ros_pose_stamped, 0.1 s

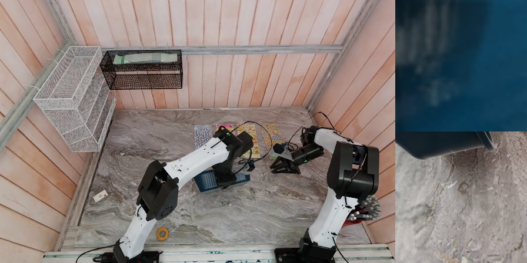R 317 -256 88, -9 74 -66, 98 -4 -17, 19. L 252 -28 127, -2 1 -100, -98 -19 1, 57. Camera -108 68 874, 63 -1 -78, -2 -100 -1
right_pose: {position: {x: 0.3170, y: -0.2557, z: 0.0877}, orientation: {x: -0.680, y: -0.607, z: -0.236, w: 0.336}}
right_gripper: {position: 0.0194}
left_pose: {position: {x: 0.2522, y: -0.0276, z: 0.1268}, orientation: {x: 0.771, y: -0.637, z: -0.008, w: 0.003}}
left_gripper: {position: 0.0566}

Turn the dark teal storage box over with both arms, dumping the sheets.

right_pose: {position: {x: 0.3237, y: -0.2719, z: 0.0742}, orientation: {x: -0.677, y: -0.628, z: -0.193, w: 0.331}}
right_gripper: {position: 0.0181}
left_pose: {position: {x: 0.2553, y: -0.0280, z: 0.1298}, orientation: {x: 0.863, y: -0.505, z: 0.001, w: 0.003}}
left_gripper: {position: 0.0525}
